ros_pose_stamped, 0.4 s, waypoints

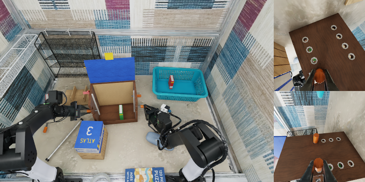R 372 -122 125, 88 45 -16, -17 -2 -99, 16. L 353 205 123, 34 -74 -58, 89 7 44, 16. Camera -115 -61 876, 63 -1 -78, -2 -100 0
right_pose: {position: {x: 0.3719, y: -0.1224, z: 0.1246}, orientation: {x: -0.639, y: 0.414, z: -0.323, w: 0.562}}
right_gripper: {position: 0.0162}
left_pose: {position: {x: 0.3526, y: 0.2051, z: 0.1231}, orientation: {x: 0.670, y: 0.584, z: -0.126, w: 0.439}}
left_gripper: {position: 0.0163}

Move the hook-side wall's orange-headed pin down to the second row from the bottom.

right_pose: {position: {x: 0.3739, y: -0.1408, z: 0.1233}, orientation: {x: -0.640, y: 0.412, z: -0.322, w: 0.562}}
right_gripper: {position: 0.0000}
left_pose: {position: {x: 0.3517, y: 0.2086, z: 0.1267}, orientation: {x: 0.674, y: 0.598, z: -0.104, w: 0.421}}
left_gripper: {position: 0.0000}
